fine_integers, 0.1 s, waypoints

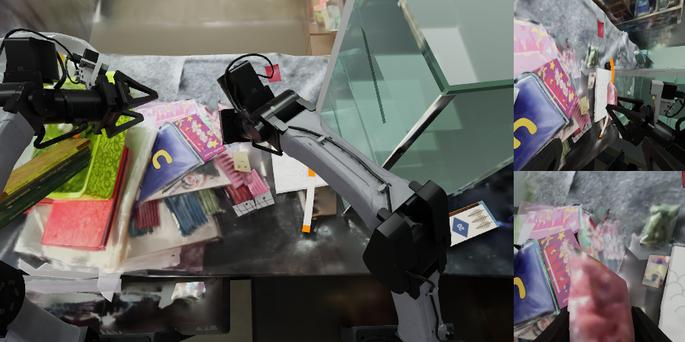R 452 24 146, 46 29 -84, 21 -95 -22, 53. L 452 203 232, 38 -73 -57, 8 -59 80, 75. Camera 74 -8 773, 40 -1 -92, -3 -100 0
45165,2446,14603,-27731,-2166,-7294,5284,45193,20319,23191,21861,3004,3839,7549

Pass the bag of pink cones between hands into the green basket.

43107,6570,18547,-25344,-2649,-6981,2958,44475,17199,23310,20841,2843,3523,7578
